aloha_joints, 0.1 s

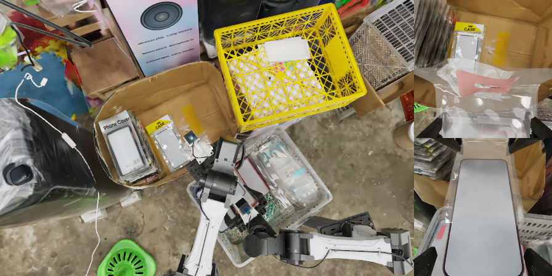R joints 73 96 77 -21 44 29, 245 85 917, 82 32 -47, 37 -93 2, 94. L joints -31 112 124 -81 -23 -49, 401 146 948, 49 17 -86, 37 -93 2, 81. Camera 279 167 1857, 18 -5 -98, -28 -96 0
[-0.546, 1.952, 2.171, -1.422, -0.409, -0.855, 0.85, 1.271, 1.682, 1.348, -0.366, 0.763, 0.505, 1.00]

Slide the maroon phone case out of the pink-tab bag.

[-0.546, 1.952, 2.171, -1.422, -0.409, -0.855, 0.74, 1.276, 1.661, 1.305, -0.343, 0.766, 0.495, 1.00]
